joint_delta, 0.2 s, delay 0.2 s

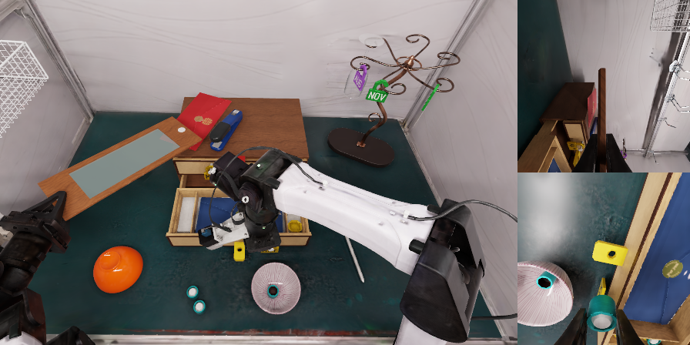R joints 51 109 93 -71 0 -53, 231 -14 117, 4 5 -100, 96 26 5, 25. L joints 37 32 13 14 41 -84, 265 364 221, 99 -7 -7, 6 -5 100, 6. Camera -20 -4 688, 61 -3 -79, 0 -100 3

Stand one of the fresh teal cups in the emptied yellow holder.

R320424408563499442490 L500500500500500500494
